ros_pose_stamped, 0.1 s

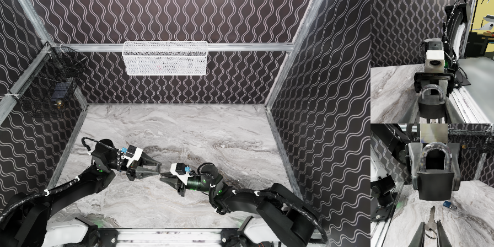R 183 17 191, 18 98 -4, 98 -18 1, 15. L 191 40 251, -18 -98 0, -98 18 -1, 32. Camera -121 -66 892, 63 0 -78, 0 -100 0
right_pose: {position: {x: 0.1828, y: 0.0173, z: 0.1911}, orientation: {x: -0.553, y: -0.462, z: -0.535, w: 0.442}}
right_gripper: {position: 0.0153}
left_pose: {position: {x: 0.1907, y: 0.0402, z: 0.2506}, orientation: {x: 0.453, y: -0.545, z: 0.454, w: 0.540}}
left_gripper: {position: 0.0320}

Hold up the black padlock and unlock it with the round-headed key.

right_pose: {position: {x: 0.1808, y: 0.0174, z: 0.1979}, orientation: {x: -0.548, y: -0.467, z: -0.533, w: 0.446}}
right_gripper: {position: 0.0000}
left_pose: {position: {x: 0.1906, y: 0.0403, z: 0.2506}, orientation: {x: 0.453, y: -0.545, z: 0.455, w: 0.540}}
left_gripper: {position: 0.0000}
